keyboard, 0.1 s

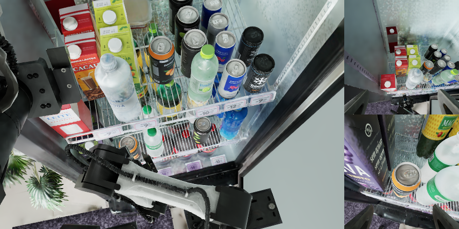R -132 1030 237, -29 61 74, 90 -9 43, 82. L -187 361 216, -9 54 84, 99 -5 14, 94. Camera 1210, 0 93 36, 100 0 0

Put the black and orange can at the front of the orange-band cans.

R> a1 w4 i1 e2 j2 x1
